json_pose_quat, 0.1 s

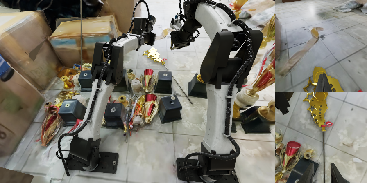R 522 -122 172, 37 24 -90, 38 -92 -8, 29. L 687 -5 143, 83 -42 -36, -47 -88 -4, 0. Camera -83 3 550, 62 9 -78, 9 -100 -4
{"right": {"position": [0.522, -0.122, 0.172], "rotation": [0.084, -0.957, -0.180, -0.210], "gripper": 0.029}, "left": {"position": [0.687, -0.005, 0.143], "rotation": [0.119, 0.798, -0.210, 0.552], "gripper": 0.000}}

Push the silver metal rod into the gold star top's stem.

{"right": {"position": [0.520, -0.122, 0.173], "rotation": [0.085, -0.954, -0.186, -0.217], "gripper": 0.030}, "left": {"position": [0.686, -0.005, 0.173], "rotation": [0.119, 0.783, -0.209, 0.574]}}
